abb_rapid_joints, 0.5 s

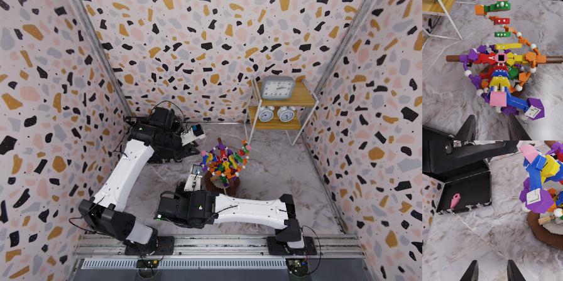R joints 86 117 121 -70 55 85, 166 134 264, 83 15 -54, -2 -95 -30, 27. L joints -18 86 96 -68 36 50, 294 109 311, 24 -70 -67, -97 -24 -9, 34. Camera -129 62 879, 64 -2 -77, 0 -100 2
T_ROB_R: MoveAbsJ [85.7,117.4,120.6,-70.3,54.5,84.7], vmax, fine, tool0;
T_ROB_R: g_MoveTo 26.7;
T_ROB_L: MoveAbsJ [-17.8,85.9,96.1,-67.7,36.1,50.0], vmax, fine, tool0;
T_ROB_L: g_MoveTo 33.9;

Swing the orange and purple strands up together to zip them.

T_ROB_R: g_MoveTo 27.6;
T_ROB_L: MoveAbsJ [-16.9,84.5,96.3,-68.7,36.8,50.2], vmax, fine, tool0;
T_ROB_L: g_MoveTo 34.1;
